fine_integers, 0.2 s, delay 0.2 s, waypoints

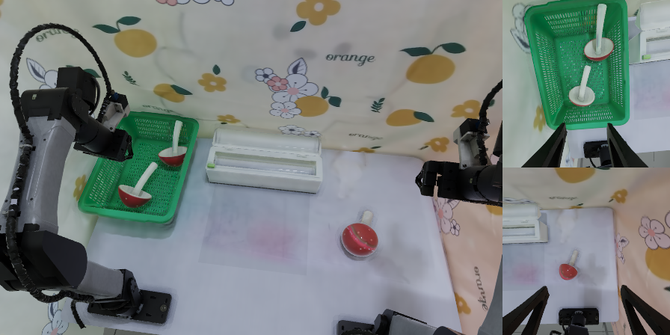R 276 -350 315, 47 1 -88, -1 -100 -1, 93. L 298 361 248, 28 -2 -96, -11 -99 -1, 51. Camera -69 -8 864, 51 7 -86, 14 -99 0
27593,-35029,31451,-30357,132,-7632,9320,29814,36075,24779,30959,-1719,4441,5111

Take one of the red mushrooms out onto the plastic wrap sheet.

27592,-35029,31450,-30357,132,-7631,9320,32601,36252,18892,31093,-4026,1871,4984
